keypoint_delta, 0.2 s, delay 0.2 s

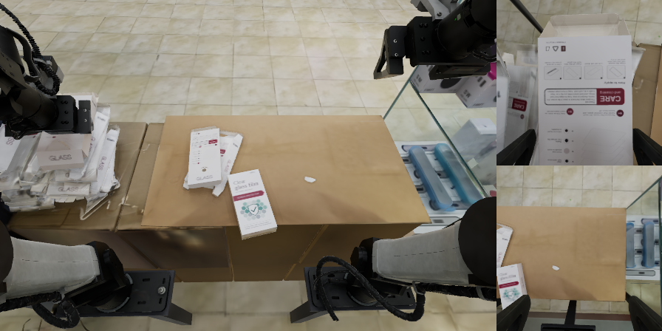R 270 243 366, -2 88 48, 100 1 3, 94. L -385 392 376, -20 86 46, 97 13 19, 94. Camera 555, 1 82 58, 100 -2 0

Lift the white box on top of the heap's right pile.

L499507503498501494509505495
